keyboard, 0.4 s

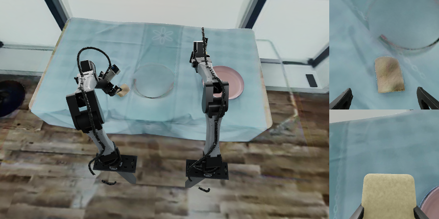R 232 871 802, 24 62 75, 95 0 -30, 54. L -257 891 612, 44 76 47, 69 4 -72, 92. Camera 986, 2 89 46, 100 -2 0

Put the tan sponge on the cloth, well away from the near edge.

R> a14 f28 w17 q1 x4
